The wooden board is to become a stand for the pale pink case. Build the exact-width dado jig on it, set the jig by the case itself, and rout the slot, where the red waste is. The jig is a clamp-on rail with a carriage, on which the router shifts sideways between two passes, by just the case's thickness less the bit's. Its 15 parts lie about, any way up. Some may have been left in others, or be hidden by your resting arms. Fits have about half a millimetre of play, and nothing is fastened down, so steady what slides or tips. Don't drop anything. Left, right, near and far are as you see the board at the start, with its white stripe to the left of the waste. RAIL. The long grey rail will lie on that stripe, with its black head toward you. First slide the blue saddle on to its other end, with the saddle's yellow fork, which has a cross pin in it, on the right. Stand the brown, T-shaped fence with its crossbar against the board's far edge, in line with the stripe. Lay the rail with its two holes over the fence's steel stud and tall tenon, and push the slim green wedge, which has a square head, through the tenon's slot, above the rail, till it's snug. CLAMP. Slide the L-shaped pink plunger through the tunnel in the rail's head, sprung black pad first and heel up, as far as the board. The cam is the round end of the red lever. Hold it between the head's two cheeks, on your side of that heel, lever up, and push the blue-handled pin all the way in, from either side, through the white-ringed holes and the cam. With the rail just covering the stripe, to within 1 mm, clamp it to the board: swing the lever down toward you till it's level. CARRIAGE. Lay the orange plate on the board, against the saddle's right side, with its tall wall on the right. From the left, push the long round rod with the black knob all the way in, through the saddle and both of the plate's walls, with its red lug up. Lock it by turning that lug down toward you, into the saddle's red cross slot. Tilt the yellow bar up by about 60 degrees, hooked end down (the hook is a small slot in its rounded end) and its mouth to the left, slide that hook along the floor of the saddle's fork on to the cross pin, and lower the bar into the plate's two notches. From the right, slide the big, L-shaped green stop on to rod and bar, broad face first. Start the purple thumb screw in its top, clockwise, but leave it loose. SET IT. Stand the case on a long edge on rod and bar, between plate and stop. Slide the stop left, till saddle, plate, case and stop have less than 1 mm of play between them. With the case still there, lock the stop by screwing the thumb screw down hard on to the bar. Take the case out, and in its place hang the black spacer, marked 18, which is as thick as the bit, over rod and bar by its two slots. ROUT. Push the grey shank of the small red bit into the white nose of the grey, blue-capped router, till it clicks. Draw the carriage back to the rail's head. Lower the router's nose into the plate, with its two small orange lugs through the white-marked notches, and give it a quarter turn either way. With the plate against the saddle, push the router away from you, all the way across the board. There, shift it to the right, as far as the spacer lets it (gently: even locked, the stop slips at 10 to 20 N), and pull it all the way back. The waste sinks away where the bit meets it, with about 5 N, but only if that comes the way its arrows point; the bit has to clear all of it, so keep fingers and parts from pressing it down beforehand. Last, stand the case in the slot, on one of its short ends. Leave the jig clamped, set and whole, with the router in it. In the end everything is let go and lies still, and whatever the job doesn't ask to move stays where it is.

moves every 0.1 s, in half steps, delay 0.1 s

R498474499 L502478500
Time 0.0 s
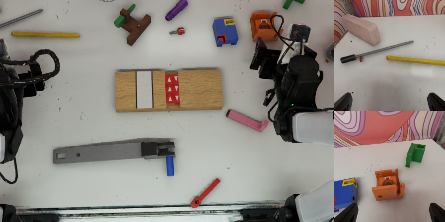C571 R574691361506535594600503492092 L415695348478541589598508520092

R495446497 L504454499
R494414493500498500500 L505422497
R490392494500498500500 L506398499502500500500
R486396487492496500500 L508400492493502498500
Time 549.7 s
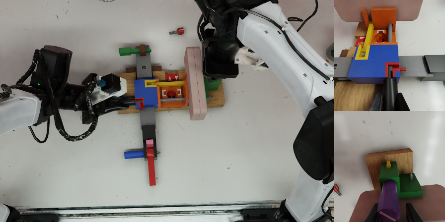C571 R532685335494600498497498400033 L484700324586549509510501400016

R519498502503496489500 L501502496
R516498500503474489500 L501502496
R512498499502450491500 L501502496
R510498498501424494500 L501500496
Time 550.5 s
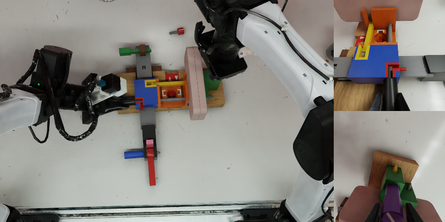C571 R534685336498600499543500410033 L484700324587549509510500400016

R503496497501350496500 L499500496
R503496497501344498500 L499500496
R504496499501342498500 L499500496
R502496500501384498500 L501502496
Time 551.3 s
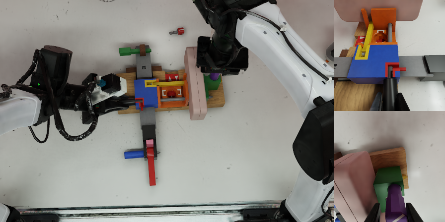C571 R533685336500600498600500493033 L484700324587549509510500400016

R500496500502492500500
R500496502
R499496502
R498496500
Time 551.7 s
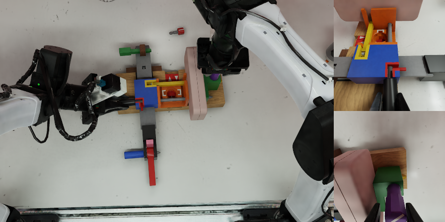C571 R534685336500600498600500499033 L484700324587549509510500400016

R498496500
R498496500
R499496502
R500496502
R500496502
R502496501
R502496501500502502467
R500496502500502502467
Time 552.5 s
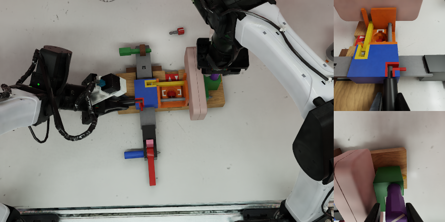C571 R533685336501600498600499499033 L484700324587549509510500400017

R500496502500502502480
R499496502501502504480
R499496502501502504480
R499496502
R499496502
R496496501
R496496501
R496496501
R498496500
R498496500
R496496501
R498498500
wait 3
R498498499500510500490
R498498500500522500490
R500498500500534502490
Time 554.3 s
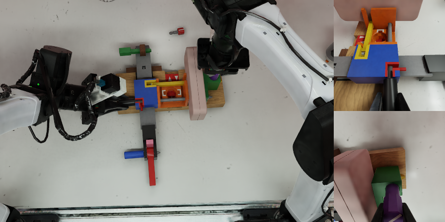C571 R534685336501600498600499498021 L484700323587549508510499400017

R500498502500544502490
R500498502500536502490
R498498500500526500490
R498498500500518500490
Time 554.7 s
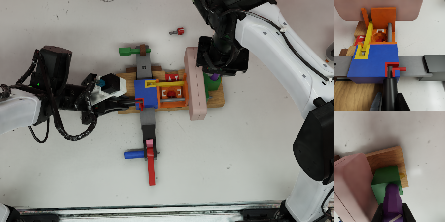C571 R534685336501600498599499485021 L484700323587549508510499400017

R498498500500514500490
R499498502500512500490
R499498504500510500490
R499498504502508500490
